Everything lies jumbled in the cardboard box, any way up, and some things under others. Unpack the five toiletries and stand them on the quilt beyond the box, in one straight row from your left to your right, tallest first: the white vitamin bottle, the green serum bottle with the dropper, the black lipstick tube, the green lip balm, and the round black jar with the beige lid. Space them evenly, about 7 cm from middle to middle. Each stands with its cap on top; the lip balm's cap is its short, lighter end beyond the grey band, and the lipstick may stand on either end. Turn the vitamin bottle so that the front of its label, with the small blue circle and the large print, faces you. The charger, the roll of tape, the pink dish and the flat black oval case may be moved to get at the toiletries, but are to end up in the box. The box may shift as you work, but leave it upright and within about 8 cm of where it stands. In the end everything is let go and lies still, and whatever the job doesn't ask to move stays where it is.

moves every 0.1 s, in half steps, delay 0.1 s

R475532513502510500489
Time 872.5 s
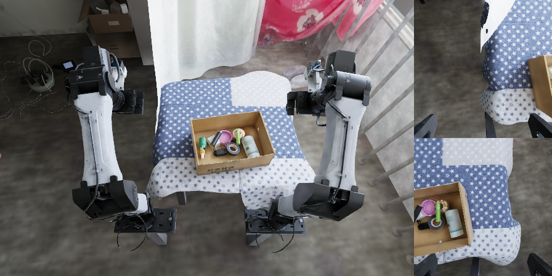C560 R578652368499588548600501501092 L441653366501589545600499500095

R452562525502522500489
R420592524500520502482
R412592523504518504488
R410588523508516503483
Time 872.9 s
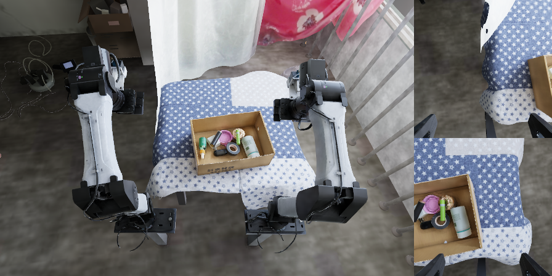C560 R565667369498591541600502501073 L441653366501589545600499500095

R408586523511516505489
R404588526513514507483
R404590526513514507488
R406602509502506502482
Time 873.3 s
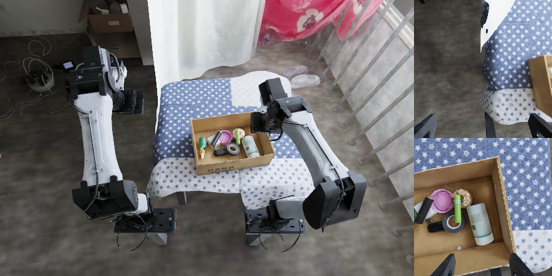C560 R548685368497592540600503501051 L441653366501589545600499500095

R407614495492498497488
R441578496492498497494
R474538503
R497500512506508501500
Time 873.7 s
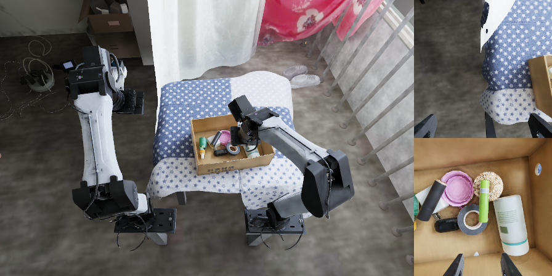C560 R536700366497594534600501506040 L441653366501589545600499500095

R503494510508508501500
R507496505504506500500
R506496503
R506498501
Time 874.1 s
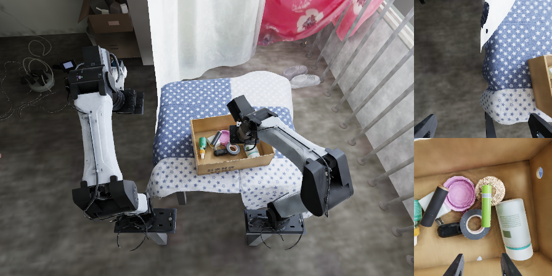C560 R536699367497593536600502503040 L441653366501589545600499500095

R504498500
R504498500
hold
hold
